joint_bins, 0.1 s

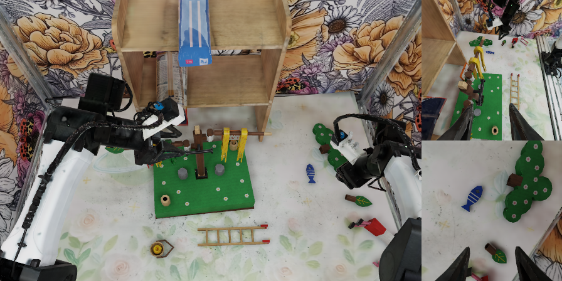R joints -17 103 80 -50 -10 -50, 389 -394 111, 34 8 -94, 53 -84 13, 59. L joints -15 104 118 -73 49 50, 354 75 335, 14 -82 -56, -99 -17 0, 45. Camera -8 14 926, 53 -2 -85, -2 -100 1

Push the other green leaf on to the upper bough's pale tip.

126 132 131 123 131 112 158 128 128 128 128 128 128 125
